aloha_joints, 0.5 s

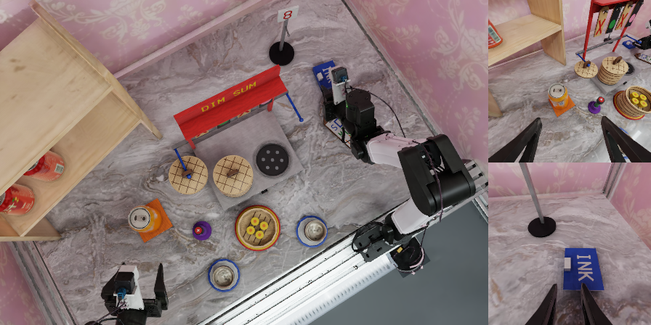R joints -8 102 32 38 2 0, 417 -370 54, 84 -16 -52, -18 -98 1, 31. L joints 15 42 44 -43 39 28, 239 260 240, 73 -46 -51, -53 -85 0, 76. Camera 186 39 1144, 15 -9 -98, -51 -86 0
[0.261, 0.738, 0.766, -0.743, 0.685, 0.497, 0.81, -0.132, 1.788, 0.565, 0.669, 0.036, 0.003, 0.33]

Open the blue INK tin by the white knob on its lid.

[0.261, 0.738, 0.766, -0.743, 0.685, 0.497, 0.82, -0.130, 1.797, 0.577, 0.685, 0.033, 0.010, 0.32]
